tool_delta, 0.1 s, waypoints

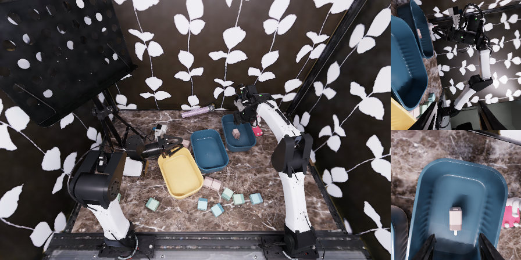R 248 662 606, -9 92 37, 97 -1 26, 54. L -59 594 414, 96 -3 26, 1 -99 -15, 54. Camera 789, 1 77 64, 100 -1 0

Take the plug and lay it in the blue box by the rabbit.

R502501493500502500499 L500500500501500500501
